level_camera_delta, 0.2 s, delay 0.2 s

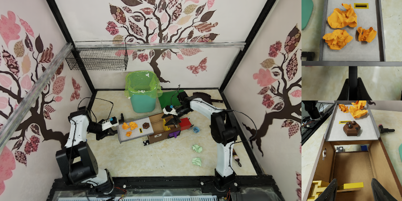R 84 761 469, -83 51 -24, -27 2 96, 56. L -238 736 373, 56 81 16, 28 0 -96, 12. Camera 889, -1 76 64, 100 1 0

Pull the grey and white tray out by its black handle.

R543454496500516498501 L500500500500500500488
